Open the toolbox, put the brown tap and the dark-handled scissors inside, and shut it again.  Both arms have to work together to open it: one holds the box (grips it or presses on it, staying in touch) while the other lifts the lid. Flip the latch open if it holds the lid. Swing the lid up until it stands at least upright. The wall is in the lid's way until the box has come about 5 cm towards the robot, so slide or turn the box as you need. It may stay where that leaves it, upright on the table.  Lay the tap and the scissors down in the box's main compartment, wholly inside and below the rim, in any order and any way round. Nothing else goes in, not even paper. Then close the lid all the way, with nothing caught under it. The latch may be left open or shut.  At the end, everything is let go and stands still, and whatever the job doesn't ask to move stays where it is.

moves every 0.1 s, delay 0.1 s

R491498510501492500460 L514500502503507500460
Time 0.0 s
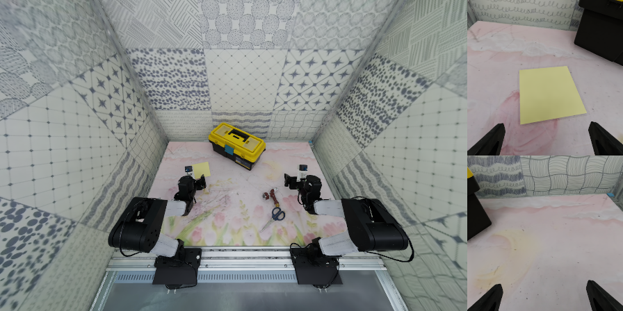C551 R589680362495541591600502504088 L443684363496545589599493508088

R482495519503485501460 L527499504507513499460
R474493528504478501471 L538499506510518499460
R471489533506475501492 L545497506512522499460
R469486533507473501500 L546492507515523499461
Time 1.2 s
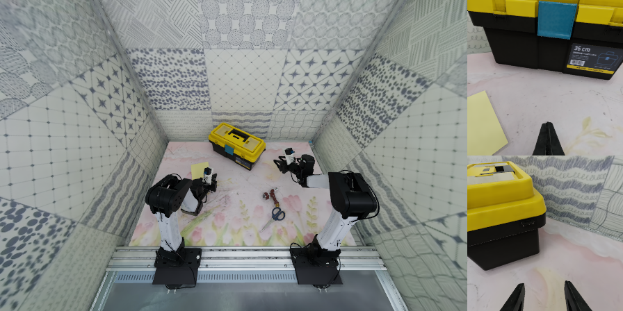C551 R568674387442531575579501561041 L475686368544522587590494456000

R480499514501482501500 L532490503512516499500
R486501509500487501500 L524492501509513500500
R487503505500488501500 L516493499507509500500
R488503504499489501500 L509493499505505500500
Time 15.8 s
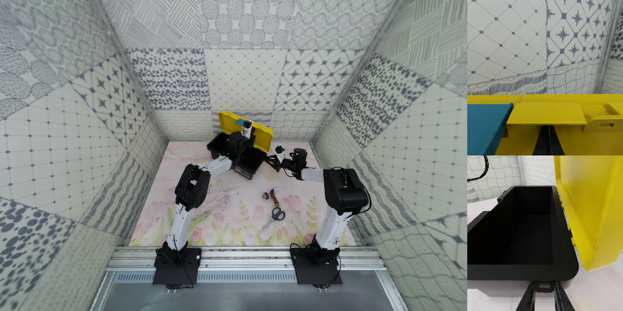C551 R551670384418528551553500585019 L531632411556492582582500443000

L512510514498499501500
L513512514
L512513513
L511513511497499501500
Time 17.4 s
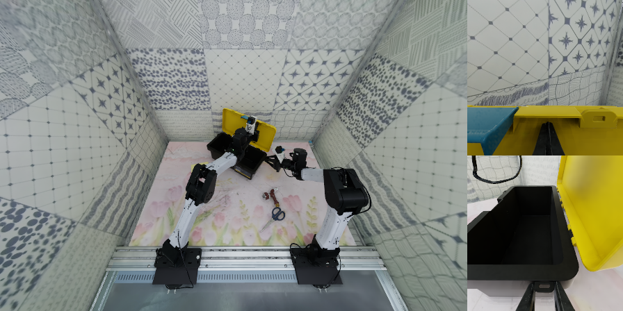C551 R551670384418528551553500585019 L536631419555487583583500445000

L502512501497501502500
L501508501
L500504500
hold
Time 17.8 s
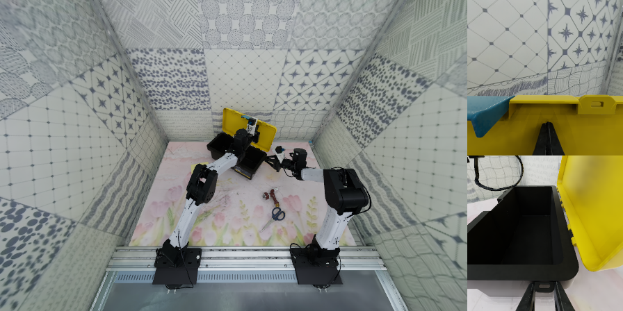C551 R551670384418528551553500585019 L537635420555491583583499444000

hold
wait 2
R501499500500500500527 L491499488
R502499500500500500527 L482499475
R503499500500500500522 L475495464
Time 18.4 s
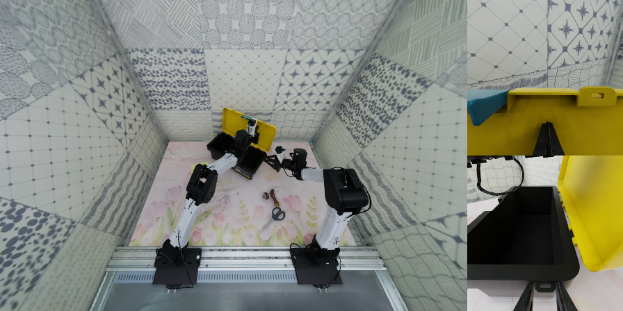C551 R551670384418527550551499586033 L536640418555494583583499444000

R505501502498503500500 L479466472506500496500
R512501498498503500500 L474440475512499493500
R519501494498503500500 L468435474514499491500
R524503491497503500500 L462448470512500493500
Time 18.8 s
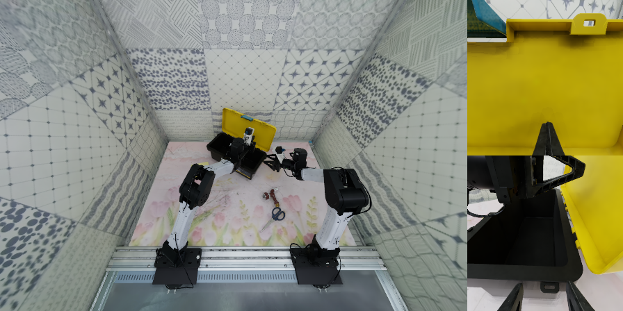C551 R550668383416525548549497587045 L531647409556502583583499444000

R529508490495505499500 L461456470511500494500
R531512489493506499500 L458460472510500494500
R530515488492505499500 L459462473510500494500
R523516486492500496500 L460461471510500494500
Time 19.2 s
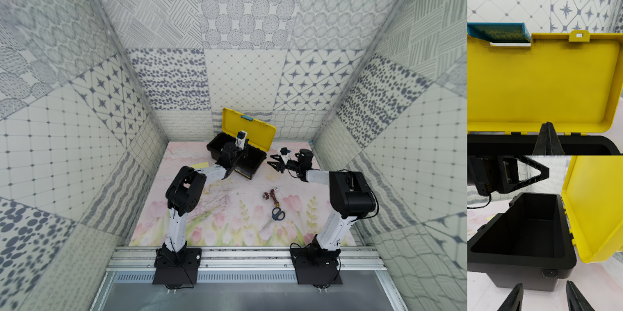C551 R557665379416523549548493587045 L519646399555501583583499445000

R518517484492496493500 L460461470510501494500
R513518483491493491500 L462463470509501495500
R510516479492491489500 L461466471509501495500
R509518473492490488500 L461471471509501496500
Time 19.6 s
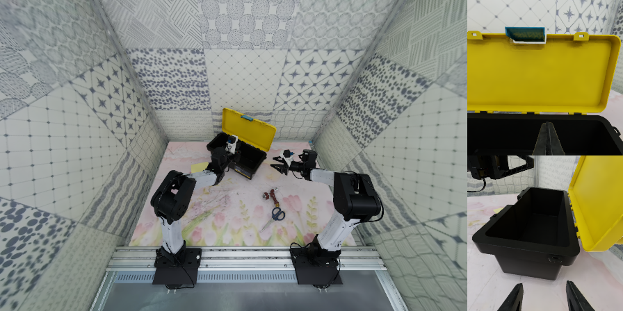C551 R559666375413528541539487591045 L507644391555500583583498445000

R508520468491490488500 L464475473508502496500
R506523462490489488500 L464480474507502497540
R505523458489489487500 L463482474506503498540
R505522457489489488500 L466483475506503498540
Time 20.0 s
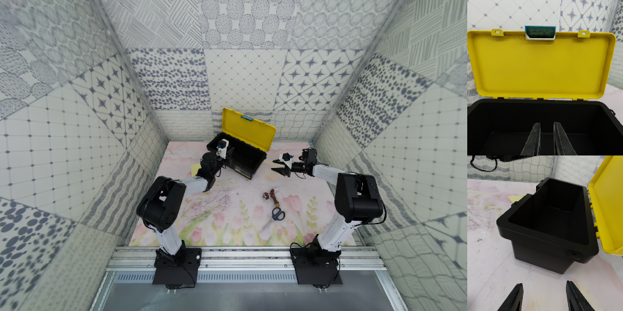C551 R558668369412536531526482595045 L497646385555501583583498445026

R504520455489489487500 L466486476505504499540
R504520454489489486500 L467490476505505499533
R504520455489489485500 L468494477504505500513
R504519454489488485500 L469497477504505501500
